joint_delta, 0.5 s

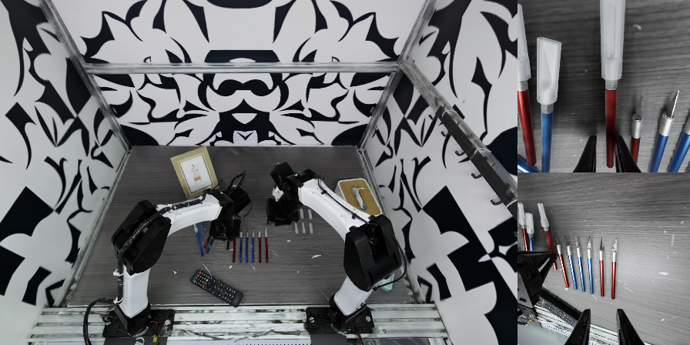R joints 28 97 77 -63 -17 29, 275 -108 123, -2 33 -95, -2 -95 -33, 23. L joints -44 115 79 -54 0 -39, 266 56 17, 0 1 -100, -7 -100 -1, 19. Camera -121 -45 885, 63 -2 -78, -2 -100 1

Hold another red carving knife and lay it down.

R502489499506491498501 L500496495505501500501
